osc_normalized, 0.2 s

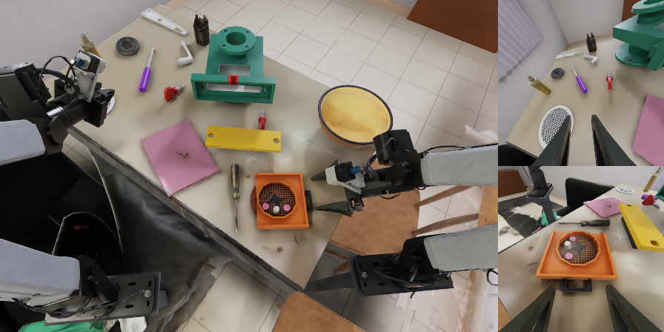R 185 -159 41, 7 87 -49, 100 -4 6, 71. L 438 333 136, 86 -28 -42, -43 -85 -31, 30. Camera -26 46 605, 46 -7 -89, -8 -100 4

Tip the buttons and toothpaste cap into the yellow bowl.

[0.002, 0.044, -0.093, 0.009, 0.014, 0.004, -0.57, 0.000, 0.000, 0.000, 0.000, 0.000, 0.000, 0.36]
